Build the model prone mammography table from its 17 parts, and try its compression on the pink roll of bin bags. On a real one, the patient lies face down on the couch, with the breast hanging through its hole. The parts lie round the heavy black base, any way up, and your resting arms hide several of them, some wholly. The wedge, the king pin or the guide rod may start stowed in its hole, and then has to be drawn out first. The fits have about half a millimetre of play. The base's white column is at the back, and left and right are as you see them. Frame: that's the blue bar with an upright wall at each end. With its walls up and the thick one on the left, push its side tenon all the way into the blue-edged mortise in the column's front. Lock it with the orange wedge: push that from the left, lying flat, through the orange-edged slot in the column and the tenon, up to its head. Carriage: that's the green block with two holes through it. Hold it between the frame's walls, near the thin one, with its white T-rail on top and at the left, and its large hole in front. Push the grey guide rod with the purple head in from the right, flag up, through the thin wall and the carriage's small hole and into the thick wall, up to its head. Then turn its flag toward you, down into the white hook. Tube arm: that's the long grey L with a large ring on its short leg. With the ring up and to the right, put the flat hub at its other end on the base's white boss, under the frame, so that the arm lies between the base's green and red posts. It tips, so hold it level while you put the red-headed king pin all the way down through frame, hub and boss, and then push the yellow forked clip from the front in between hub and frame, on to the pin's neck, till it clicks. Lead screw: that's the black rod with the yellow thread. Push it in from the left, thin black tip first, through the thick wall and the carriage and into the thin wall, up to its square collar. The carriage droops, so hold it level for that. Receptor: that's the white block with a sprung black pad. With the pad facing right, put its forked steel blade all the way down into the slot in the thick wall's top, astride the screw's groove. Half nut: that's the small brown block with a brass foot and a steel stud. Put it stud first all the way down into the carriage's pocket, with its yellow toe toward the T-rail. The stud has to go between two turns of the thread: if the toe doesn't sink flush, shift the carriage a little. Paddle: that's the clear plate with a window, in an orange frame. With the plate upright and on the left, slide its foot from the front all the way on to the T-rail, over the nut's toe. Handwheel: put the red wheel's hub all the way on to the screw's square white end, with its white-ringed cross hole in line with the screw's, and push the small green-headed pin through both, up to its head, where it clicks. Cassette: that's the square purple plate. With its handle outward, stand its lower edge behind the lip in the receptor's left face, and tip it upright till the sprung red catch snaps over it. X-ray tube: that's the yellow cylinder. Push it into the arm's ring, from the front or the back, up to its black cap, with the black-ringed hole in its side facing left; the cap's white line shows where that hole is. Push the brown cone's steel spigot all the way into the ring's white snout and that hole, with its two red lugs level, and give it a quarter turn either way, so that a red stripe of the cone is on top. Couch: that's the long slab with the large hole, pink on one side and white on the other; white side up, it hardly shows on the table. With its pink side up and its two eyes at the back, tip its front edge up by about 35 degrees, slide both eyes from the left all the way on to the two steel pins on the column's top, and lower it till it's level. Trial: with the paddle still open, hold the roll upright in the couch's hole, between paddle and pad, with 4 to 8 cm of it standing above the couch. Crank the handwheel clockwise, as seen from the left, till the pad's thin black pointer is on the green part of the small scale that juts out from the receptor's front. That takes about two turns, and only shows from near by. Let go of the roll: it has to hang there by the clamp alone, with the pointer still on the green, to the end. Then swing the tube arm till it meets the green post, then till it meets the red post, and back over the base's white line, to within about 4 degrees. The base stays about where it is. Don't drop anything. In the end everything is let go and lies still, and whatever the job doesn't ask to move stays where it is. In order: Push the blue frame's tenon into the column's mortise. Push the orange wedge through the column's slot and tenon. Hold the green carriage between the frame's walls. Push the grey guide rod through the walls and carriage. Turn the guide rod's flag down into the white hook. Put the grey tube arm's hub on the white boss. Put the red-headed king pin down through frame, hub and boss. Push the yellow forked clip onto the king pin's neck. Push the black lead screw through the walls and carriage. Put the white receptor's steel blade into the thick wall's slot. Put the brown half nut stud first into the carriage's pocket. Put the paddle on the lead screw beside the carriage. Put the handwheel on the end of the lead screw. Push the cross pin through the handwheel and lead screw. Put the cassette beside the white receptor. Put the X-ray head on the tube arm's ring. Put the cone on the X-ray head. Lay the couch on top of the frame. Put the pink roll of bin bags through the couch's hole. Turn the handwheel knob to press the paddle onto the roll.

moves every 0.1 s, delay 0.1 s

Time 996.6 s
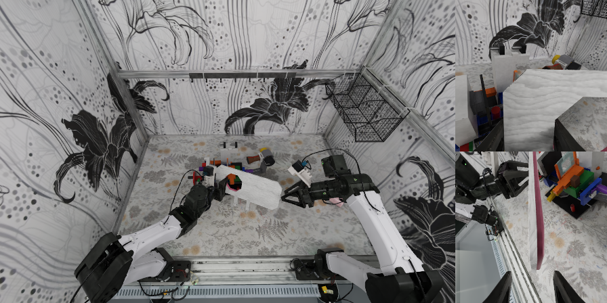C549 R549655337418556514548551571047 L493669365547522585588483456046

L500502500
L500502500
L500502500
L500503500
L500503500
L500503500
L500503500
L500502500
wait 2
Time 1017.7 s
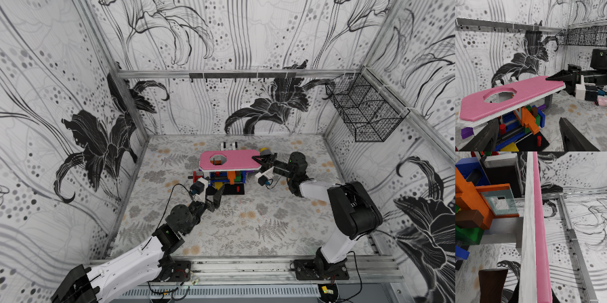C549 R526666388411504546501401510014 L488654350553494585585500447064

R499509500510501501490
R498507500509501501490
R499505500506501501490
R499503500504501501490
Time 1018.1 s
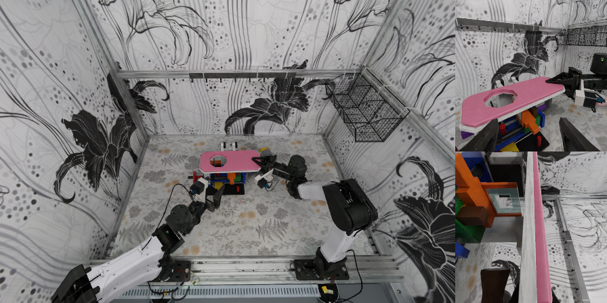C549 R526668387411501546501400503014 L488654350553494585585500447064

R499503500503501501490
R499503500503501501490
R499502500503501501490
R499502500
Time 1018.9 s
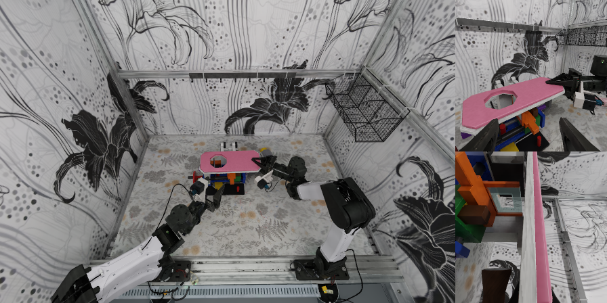C549 R526669387411499546501400500014 L488654350553494585585500447064

hold
hold
R499499500500500500534
R499499500500500500534
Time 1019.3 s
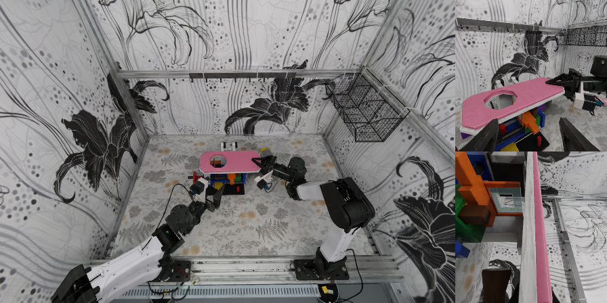C549 R526669388412498547502400500018 L488654350553494585585500447064

R498500499499499500525
R491502492498494499500
R490502490498493499500
R492502491498494499500
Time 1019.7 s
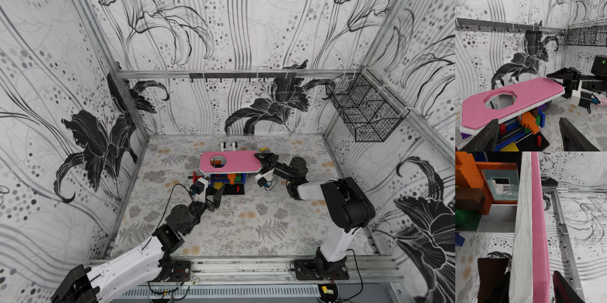C549 R529668390415498552502400499047 L488654350553494585585500447064

R506502486497495499500
R521501481496497499500
R527499480497499500500
R531496478493504500500
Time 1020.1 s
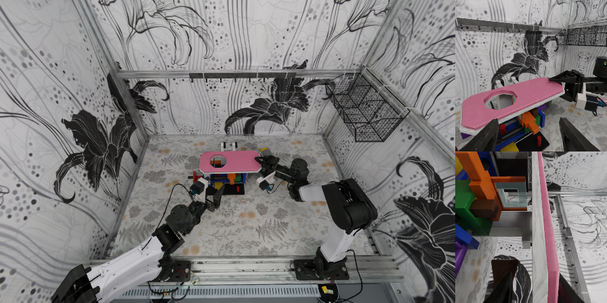C549 R531671386413501550501400503047 L488654350553494585585500447064

R528498476488507499500
R526505475482510498500
R525511479479513498500
R525521489476515498508
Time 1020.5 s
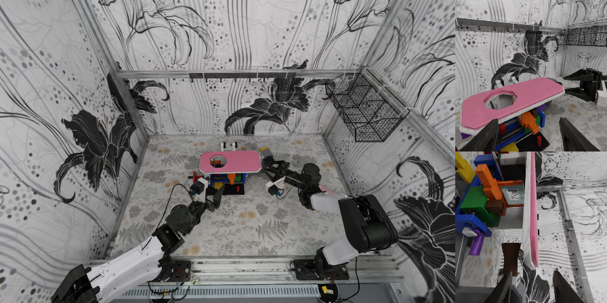C549 R539668378416506554501401512047 L488654350553494585585500447064

R525529496474517497508
R526532503474518497508
R526532505474519497500
R527530508475519497506
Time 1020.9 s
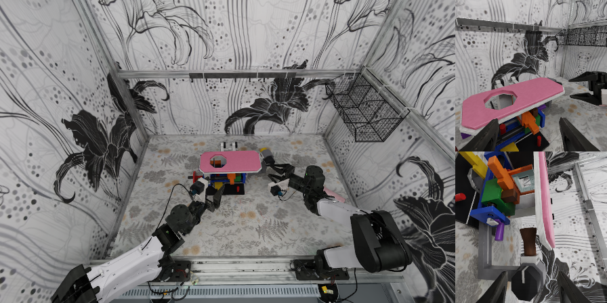C549 R545673377424518562502405530056 L488654350553494585585500447064

R527526510477519497500
R527520513479520497506
R527516514480520497500
R528517514480520496505
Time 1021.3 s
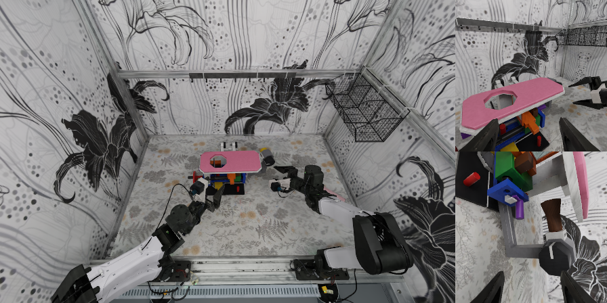C549 R552682379436537568506414551063 L488654350553494585585500447064

R529519514480521496500
R530522512479521495500
R531524510479521495500
R532522508479521495500
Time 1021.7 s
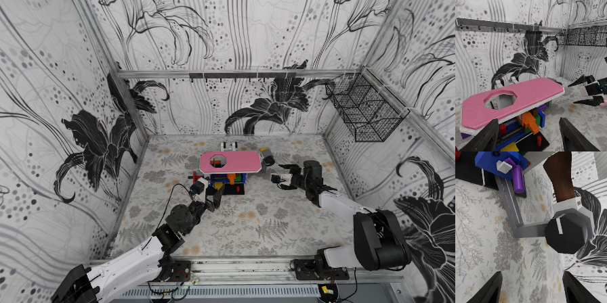C549 R560688384453553570515426566068 L488654350553494585585500447064

R533521506480521494500
R533520502480521493500
R534519500480521493500
R535518496481522492500
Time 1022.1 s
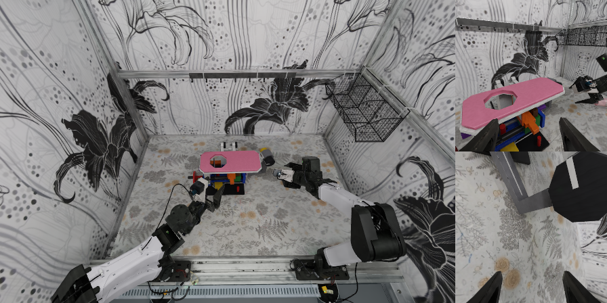C549 R568693386470568567525438575068 L488654350553494585585500447064

R536517495481522491500
R537515491481521490500
R537514490481521490500
R538511487481521489500
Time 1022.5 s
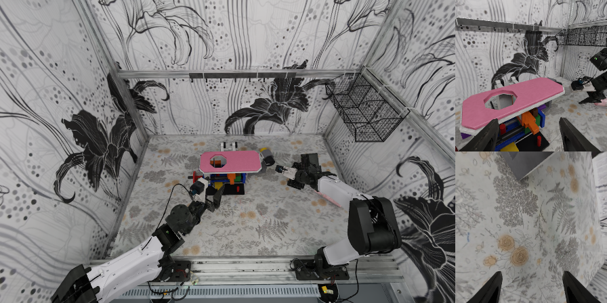C549 R577698386488581558536449578068 L488654350553494585585500447064

R538510484481521488500
R538507481482520487500
R539505479482520486500
R539502477482520485500
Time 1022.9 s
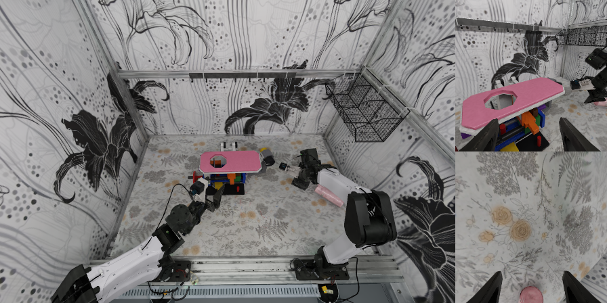C549 R587700384507589545546457578068 L488654350553494585585500447064

R540499476482519484500
R540496474482519483500
R541495472481518482500
R541494472482517482500
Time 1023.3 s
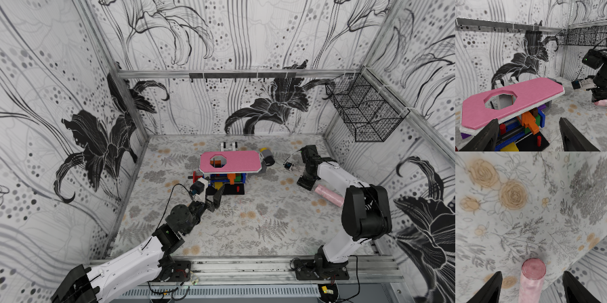C549 R597699379526592528554462575068 L488654350553494585585500447064

R539495473483515483500
R533495475485512485500
R527500481489508489500
R521504486492504492500
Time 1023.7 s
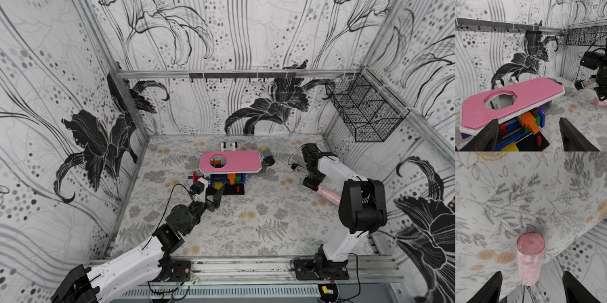C549 R606699375542590512560463571068 L488654350553494585585500447064

R517506489494503494500
R514508491494502495500
R512510491494501496500
R512511491495501497500
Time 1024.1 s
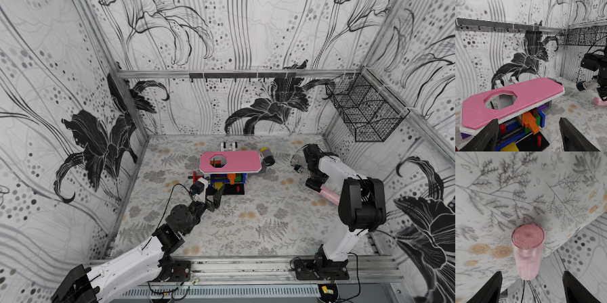C549 R610700373546589508560462570068 L488654350553494585585500447064

R512511491495500497500
R511510493495500497500
R509507494496499497500
R507506494496499497500
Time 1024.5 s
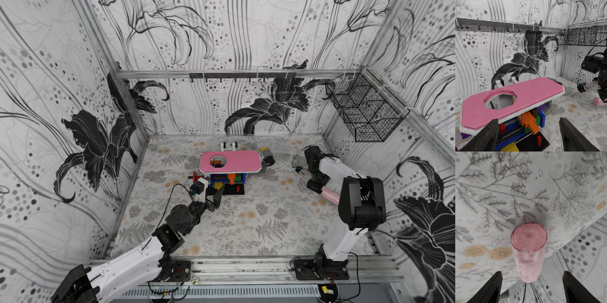C549 R612702372547588507562462569068 L488654350553494585585500447064

R506504494496499497500
R505502494496499498500
R505502494495499498500
R505502493495499498500
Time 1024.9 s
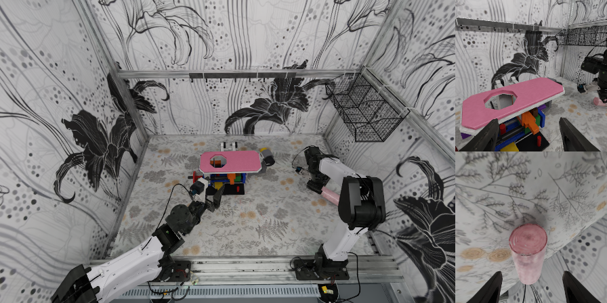C549 R613703373547588507561462569068 L488654350553494585585500447064

R504502494496499498500
R503501496497499499500
R502501496
R501501496
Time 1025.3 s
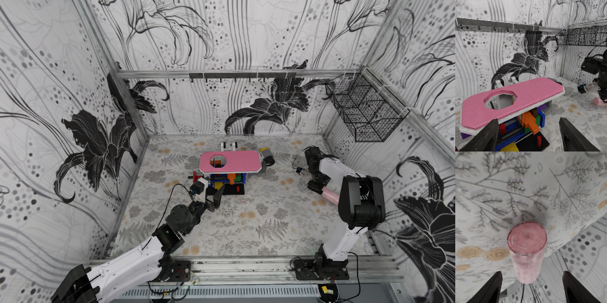C549 R614703372548587506560462570068 L488654350553494585585500447064

R500501497
R499501498
hold
hold
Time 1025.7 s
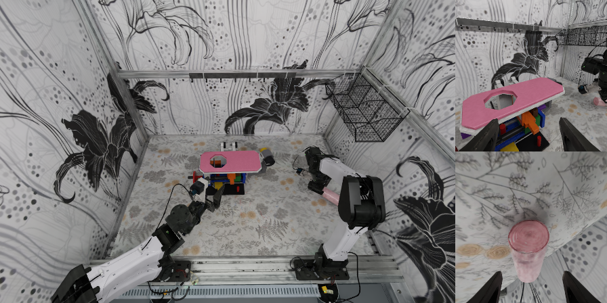C549 R614703372549587505560463571068 L488654350553494585585500447064

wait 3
R502509499505501496500
R504516498509502492500
R505515500511503492500
R506506511513503493500
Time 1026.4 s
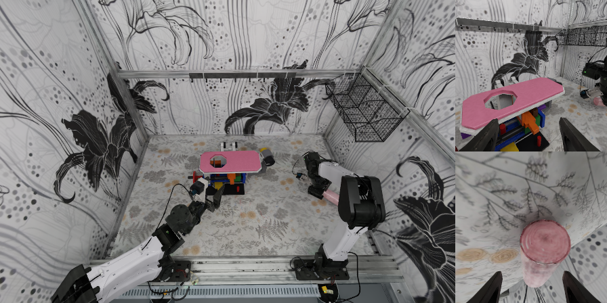C549 R615709367552586502559463572068 L488654350553494585585500447064

R506499518514502495500
R505500515512501497500
R505501512509501498500
R506501511508501498500
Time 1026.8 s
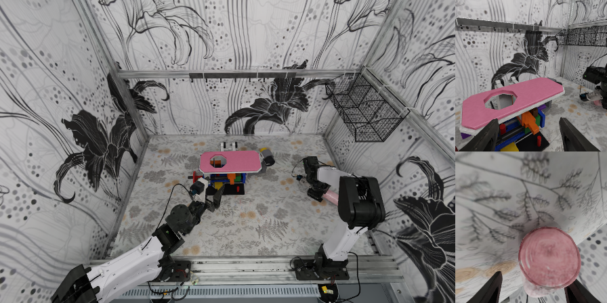C549 R617712368556583506558456568068 L488654350553494585585500447064

R506501511506501499500
R507503509505501499500
R507504509504501499500
R505502507503500499500
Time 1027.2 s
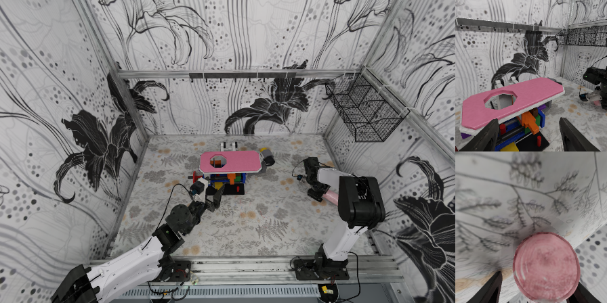C549 R618713369556582508558454567068 L488654350553494585585500447064

R503500507503500499500
R502499506503500500460
R502499505503500500460
R501500504503500500460
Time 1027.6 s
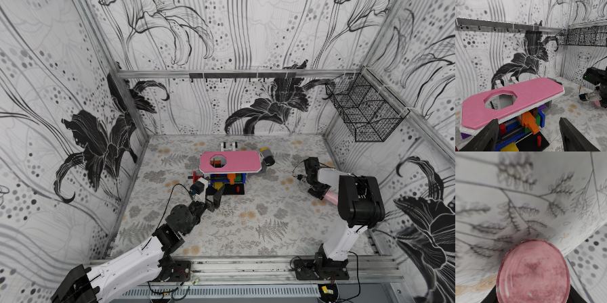C549 R619714370557582510558452566045 L488654350553494585585500447064

R501500504502500500461
R501499503502500500461
R501499503502500500461
R500499503
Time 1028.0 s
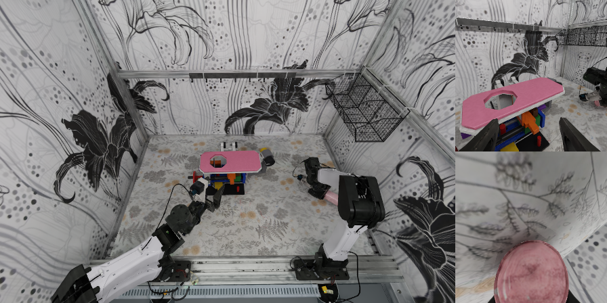C549 R619714370557582510558452566040 L488654350553494585585500447064

R500499503
R500499503
R500499502
R499499502
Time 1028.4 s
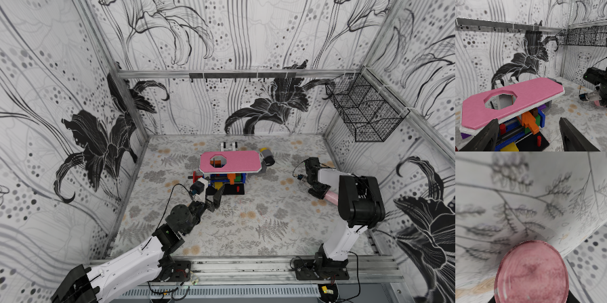C549 R619714370557582510558451566040 L488654350553494585585500447064

hold
hold
R499490501 L494504506494498495500
R500480501 L489510512489497490500
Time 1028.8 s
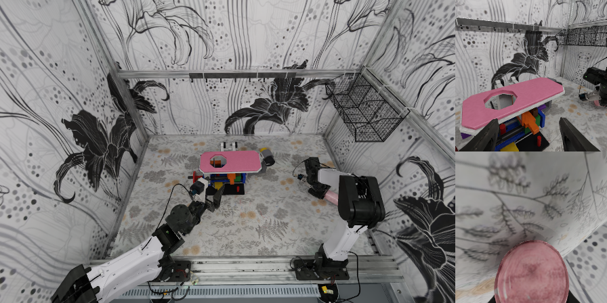C549 R619714370557582511558451565040 L488654350553494585585500447064

R498466503 L485513515485496488500
R496452506502499501490 L486515513484497487500
R496449506503499501490 L491513509486499488500
R490452509505499504490 L492511508487499488500
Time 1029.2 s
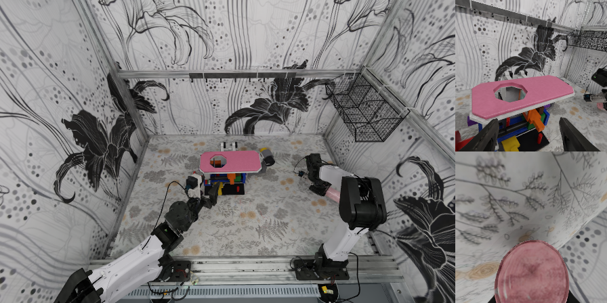C549 R619707372557582512558450565040 L483657354547498588587485453064

R483459513506498506490 L492510507487498488500
R477461517507497508490 L491511508487498488500
R479469513507497506490 L494508506490499491500
R476470516508497508490 L494506506490499491500
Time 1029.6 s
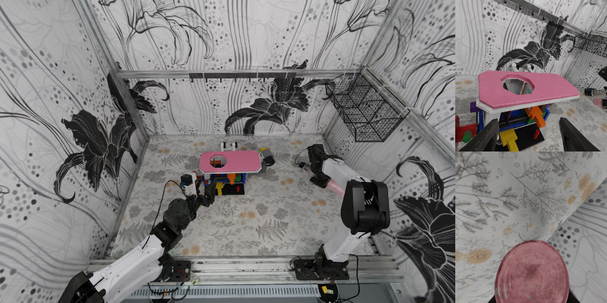C549 R616696378552583518559449563040 L479660357544504590586470459064

R473472519508497510490 L494506506490498490500
R468469527510496511490 L491506507489497489500
R473475522509497509490 L494503505492498491500
R472479519506497510490 L493502505492498490500
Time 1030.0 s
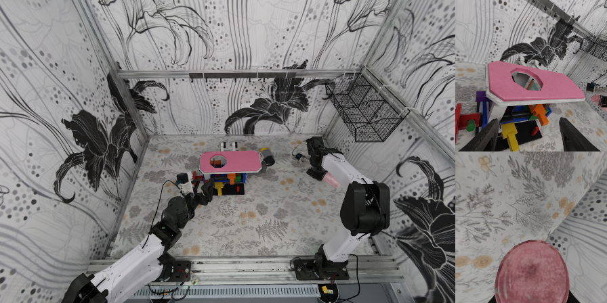C549 R609688385545585528560448561040 L476663359541509591584458465064

R470481519505497511490 L493503505492498490500
R465477525506495513490 L490504507490496488500
R470483519505496511490 L493502505492498491500
R469485517503496511490 L493502505492497490491
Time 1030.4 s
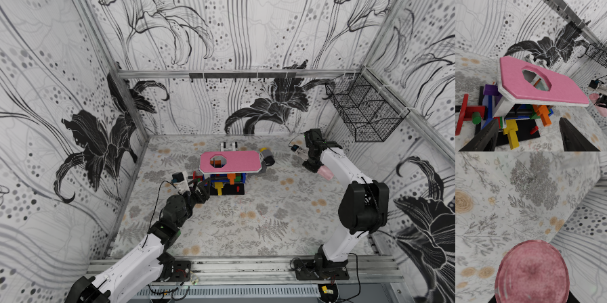C549 R601682392535586536562449559040 L473666360539513591581448473064

R466484517502495512490 L493502505492497490491
R461480522504494514490 L491504506491496488495
R467483516503495512490 L493502505493497491500
R466482513503495512490 L493502504493497490492
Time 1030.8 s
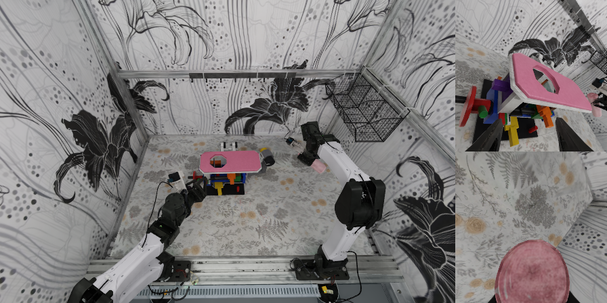C549 R593677398524587542564453561040 L470668361536517592577439481056

R464482513502495513490 L492502504492497489492
R458478516502493514490 L490503505491496488500
R465482512502495512490 L493501504493497490500
R464482509501494512490 L494502504493497490492
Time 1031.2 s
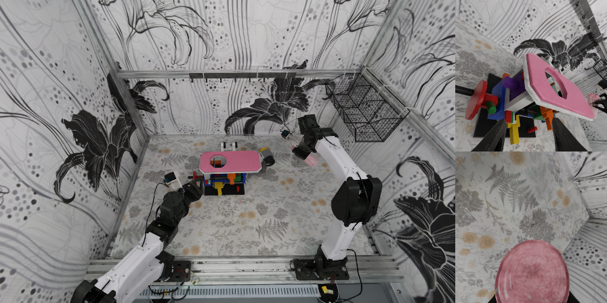C549 R584671404513588547565457563040 L467670363533520592571431490049

R462482507501494513490 L493503504492497489492
R455478511502492515490 L490504505491495488500
R463482507501494512490 L493502504494497490500
R462481504501493513490 L494503504494497490492
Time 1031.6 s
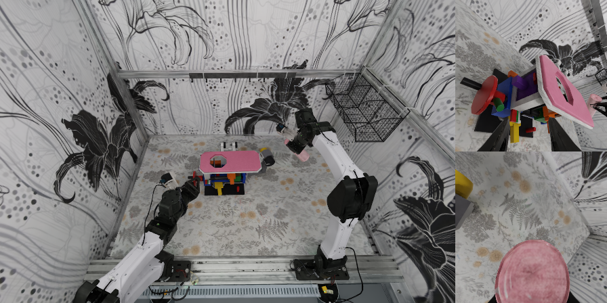C549 R575665408501587550565462566040 L464672364531525592564424499041

R460480503500493514490 L493504504493496489492
R454476504501491515490 L491506505491495488500
R461481503500493513490 L493504504493497491500
R461481498500492513490 L493504504493497490500
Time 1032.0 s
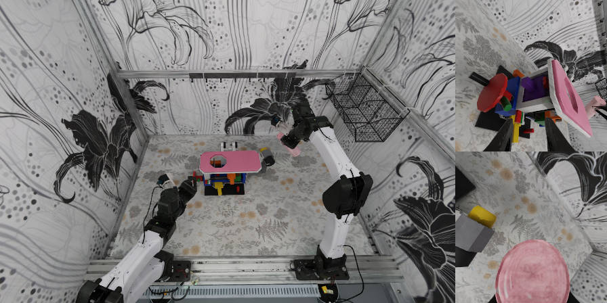C549 R565659410488585552564467569040 L461675365529528591557418508033

R459480496499492514490 L493504504493497489500
R453476496500490516490 L491506505492496487500
R461480496500492513490 L494503504494497490500
R461481493499491513490 L495504504494497490500
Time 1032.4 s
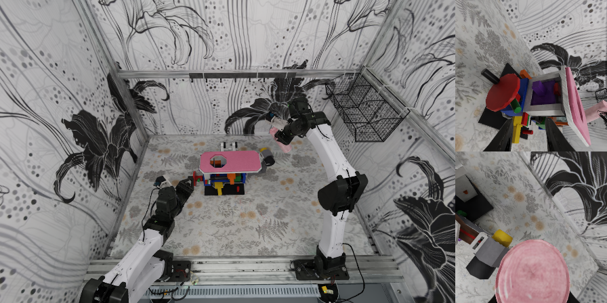C549 R555653411475582552562472574040 L458678366527533590548414517033

R460479491498491514490 L495505504493497489500
R454476491499489516490 L491507505492496487500
R450474486499488517490 L491508505491496486500
R449475482498488517490 L492508505491496486500
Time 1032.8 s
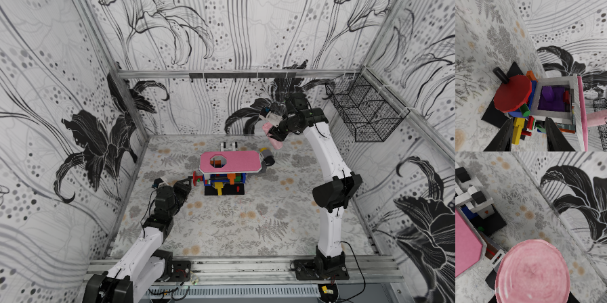C549 R545646411462577551558477578040 L455682367526537589538411526033

R449475481498488517490 L493509505491497486500
R462482485498491513490 L496504504494498489500
R462483484497491513490 L496505504494498489500
R460482484498492513490 L497505505495498488500
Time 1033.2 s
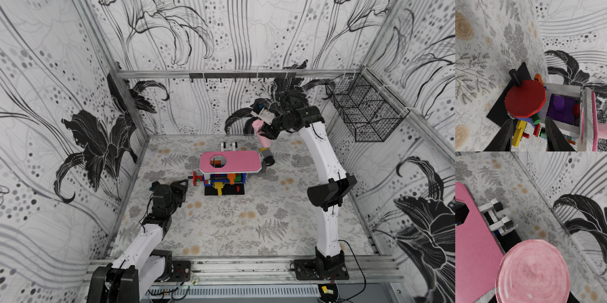C549 R533639407448571547552484584040 L452686367527542587526410536033

R454478482499491515490 L494508507493497487500
R461483483498492512490 L496503507496498490500
R460479485500493513490 L497502508497498489500
R459477486501495514490 L497501511497497488500
